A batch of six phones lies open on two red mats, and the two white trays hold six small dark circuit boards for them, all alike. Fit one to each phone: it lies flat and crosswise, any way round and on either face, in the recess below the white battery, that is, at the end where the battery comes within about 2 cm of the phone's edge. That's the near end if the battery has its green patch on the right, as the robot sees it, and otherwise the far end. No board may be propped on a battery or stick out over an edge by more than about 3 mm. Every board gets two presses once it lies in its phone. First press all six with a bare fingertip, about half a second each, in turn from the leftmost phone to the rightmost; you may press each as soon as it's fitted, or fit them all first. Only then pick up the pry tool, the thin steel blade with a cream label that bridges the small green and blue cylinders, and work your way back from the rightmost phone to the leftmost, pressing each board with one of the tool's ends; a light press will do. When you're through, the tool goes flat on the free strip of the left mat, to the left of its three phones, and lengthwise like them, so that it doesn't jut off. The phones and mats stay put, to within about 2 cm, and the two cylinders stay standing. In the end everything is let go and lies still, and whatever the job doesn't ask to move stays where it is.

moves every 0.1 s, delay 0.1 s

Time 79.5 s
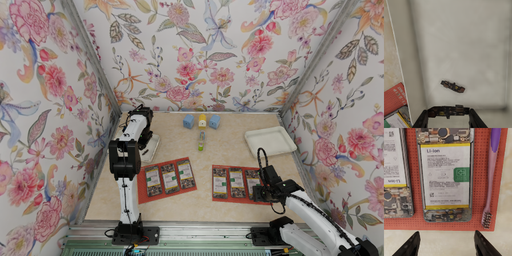C552 R582721311500597526600501495056 L432715379475597500530508595046

L535476498508518498500
L538476497508520498500
L540477497508521498500
L534479496507518498500
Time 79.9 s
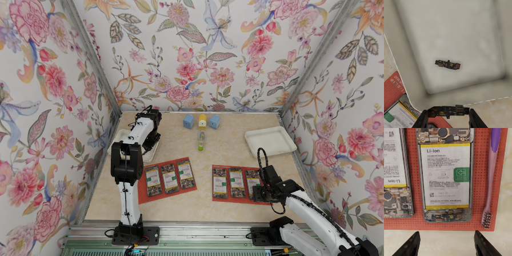C552 R582721311500597526600501495056 L442714375476597505547507588046

L539478496507520497500
L541479495508521497500
L535480495507518497500
L539479494507519497500
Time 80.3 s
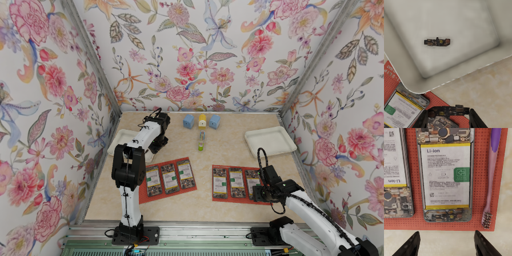C552 R582721311500597526600501495056 L453714371478597509562506578046

L542478495507520496500
L535479495507518497500
L540479494506520496500
L541479493506521496500
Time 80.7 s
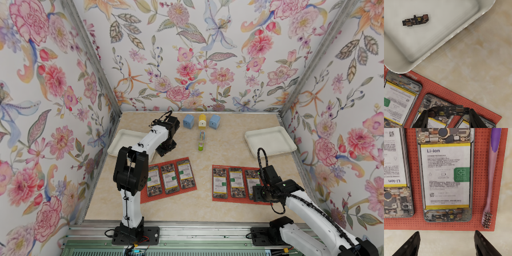C552 R582721311500597526600501495056 L464714368481597513575506566046

L536480494506518496500
L540481492506519496500
L542480491506520496500
L536480493506518496500
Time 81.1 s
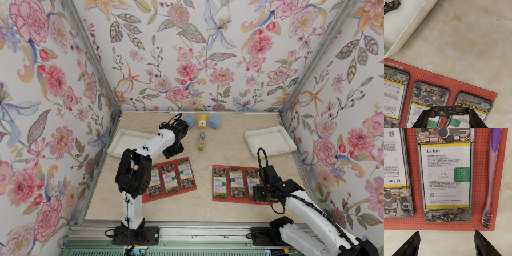C552 R582721311500597526600501495056 L475714364484598516586505552046

L535486493506518496500
L530491495506517495500
L528494496506516495500
L525492499506514495500
